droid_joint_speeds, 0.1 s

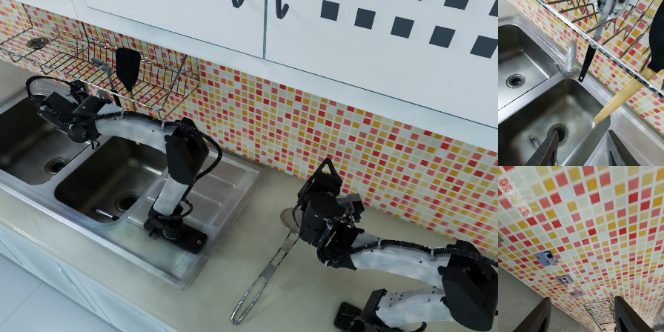R joints 83 63 34 36 68 102, 188 -50 297, 97 26 4, -4 31 -95, 59. L joints 101 65 70 -59 51 33, 80 584 286, 69 51 -51, 67 -71 20, 46. Camera -441 -187 994, 59 32 -74, 48 -88 0

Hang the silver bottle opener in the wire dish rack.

[0.00, 0.00, 0.00, 0.00, 0.00, 0.00, 0.36, -0.04, 0.12, -0.21, 0.08, -0.36, -0.12, 0.52]
